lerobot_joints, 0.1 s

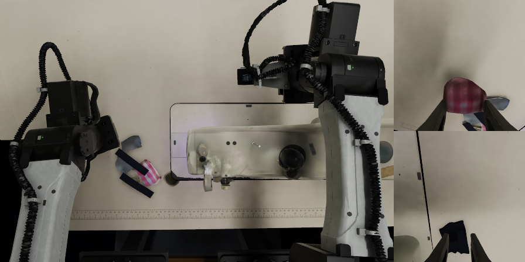R joints -5 124 108 -66 -3 -97, 453 -189 100, 15 4 -99, 99 5 15, 27. L joints 5 105 70 -56 -4 -13, 321 206 51, -1 6 -100, 32 -95 -6, 44. Camera 371 4 741, -6 -2 -100, 0 -100 2
{"right_j1.pos": -4.6, "right_j2.pos": 124.0, "right_j3.pos": 108.1, "right_j4.pos": -66.0, "right_j5.pos": -3.2, "right_j6.pos": -97.4, "right_grip.pos": 29, "left_j1.pos": 5.2, "left_j2.pos": 105.4, "left_j3.pos": 70.5, "left_j4.pos": -55.6, "left_j5.pos": -3.7, "left_j6.pos": -13.1, "left_grip.pos": 47}

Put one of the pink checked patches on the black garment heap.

{"right_j1.pos": 1.2, "right_j2.pos": 123.2, "right_j3.pos": 105.5, "right_j4.pos": -63.2, "right_j5.pos": -1.2, "right_j6.pos": -84.3, "right_grip.pos": 28, "left_j1.pos": 12.3, "left_j2.pos": 107.4, "left_j3.pos": 76.4, "left_j4.pos": -59.3, "left_j5.pos": -1.8, "left_j6.pos": -4.0, "left_grip.pos": 44}
